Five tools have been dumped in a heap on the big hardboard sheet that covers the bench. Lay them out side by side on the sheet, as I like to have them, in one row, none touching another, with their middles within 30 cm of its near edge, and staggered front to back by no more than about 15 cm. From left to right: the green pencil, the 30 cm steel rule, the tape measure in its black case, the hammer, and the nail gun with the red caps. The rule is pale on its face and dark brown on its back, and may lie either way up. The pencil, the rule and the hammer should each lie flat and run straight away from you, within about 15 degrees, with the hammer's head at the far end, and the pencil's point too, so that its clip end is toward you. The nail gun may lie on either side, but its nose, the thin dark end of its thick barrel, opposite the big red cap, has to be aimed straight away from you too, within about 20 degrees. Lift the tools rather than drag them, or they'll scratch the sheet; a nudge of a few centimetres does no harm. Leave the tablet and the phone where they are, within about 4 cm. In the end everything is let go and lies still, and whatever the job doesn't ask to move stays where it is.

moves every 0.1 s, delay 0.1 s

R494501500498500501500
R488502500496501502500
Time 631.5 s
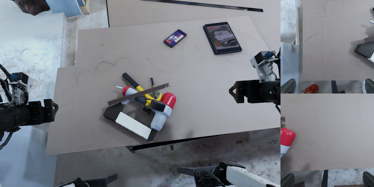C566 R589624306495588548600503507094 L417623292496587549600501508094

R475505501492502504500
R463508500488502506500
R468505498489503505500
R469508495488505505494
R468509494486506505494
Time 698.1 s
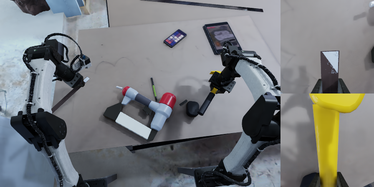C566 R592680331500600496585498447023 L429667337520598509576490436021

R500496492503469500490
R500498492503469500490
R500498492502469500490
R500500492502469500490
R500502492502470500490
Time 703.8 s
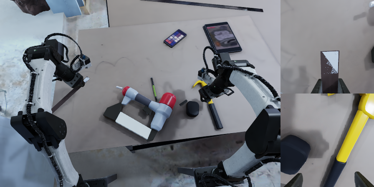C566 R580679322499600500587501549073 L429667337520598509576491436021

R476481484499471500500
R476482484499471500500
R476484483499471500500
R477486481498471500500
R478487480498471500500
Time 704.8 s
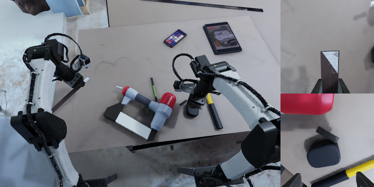C566 R559674315499600501533500594076 L429667337520598509576491436021

R480489479497471499500
R480489480498471499500
R480488481498472499500
R479488481498472500500
R479487482498471500500
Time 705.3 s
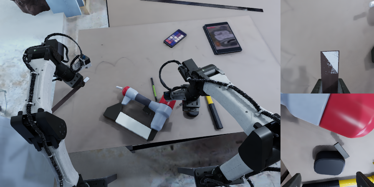C566 R550673310499600500498500600076 L429667337520598509576491436021

R479487483499471500500
R479486484499471500500
R478486485500471500500
R478486486500471500500
R479488486499471499500
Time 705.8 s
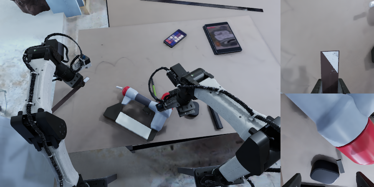C566 R539672305499600500460499592076 L429667337520598509576491436021

R479490486499471499500
R479492486498471498500
R479496485497471498500
R480498486497472497500
R483501487496475497500
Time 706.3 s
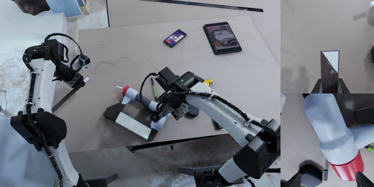C566 R531670302497600502433497574076 L429667337520598509576491436021

R488501488496479497500
R491501490496483497500
R492500490497485497500
R492500491497486497500
R493500491497487497500
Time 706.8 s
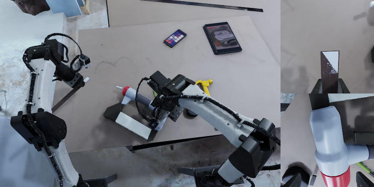C566 R526671300497600501419497558076 L429667337520598509576491436021

R495500492497489497500
R495500492497490497500
R494500492497490497500
R496500493497492497500
R499500494497495497500
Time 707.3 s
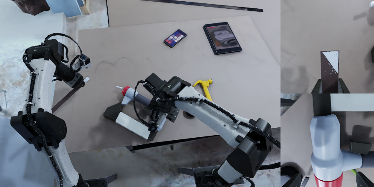C566 R523671298497600501412497548076 L429667337520598509576491436021

R501500495497497497500
R502500496497498497500
R502500496497499497500
R502499496497499497500
R502500495497499497500
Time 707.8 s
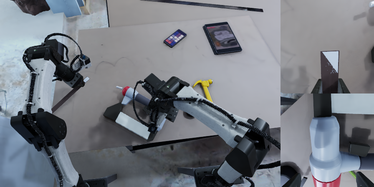C566 R523671298498600500411498546076 L429667337520598509576491436021

R502500495497499498500
R502500496
R501500498
hold
hold
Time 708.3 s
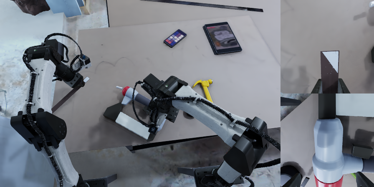C566 R523671297500600498411501546076 L429667337520598509576491436021

hold
R500505501
R500509501
R500522501
R500533501
R499532501
R496529505502500502500
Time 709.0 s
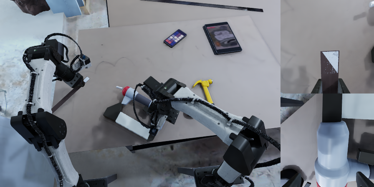C566 R525678296503600496411505546076 L429667337520598509576491436021

R494524507504500503500
R495522506503500503500
R496521505503501502500
R495519505503500502500
R496517504503500502500
